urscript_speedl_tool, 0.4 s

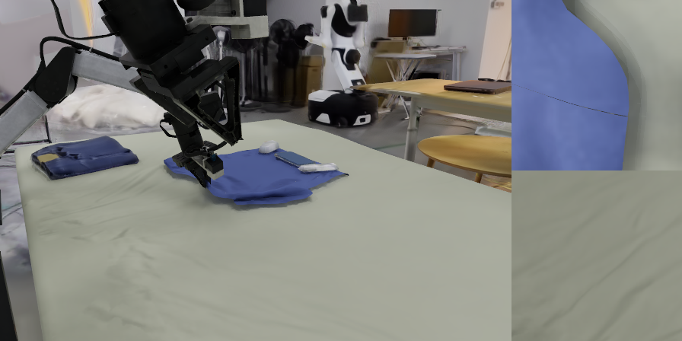R -50 86 432, 43 87 26, 52 0 -85, 92. L -127 359 1035, 26 96 14, -79 29 -54, 9. Camera 402, 0 30 95, 100 0 0

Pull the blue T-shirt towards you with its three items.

speedl(in_tool([0.000, 0.000, 0.000, 0.00, 0.00, 0.00]), a=5) # right
rq_move(0) # right
speedl(in_tool([0.000, -0.001, 0.000, 0.00, 0.00, 0.00]), a=5) # left
rq_move(255) # left
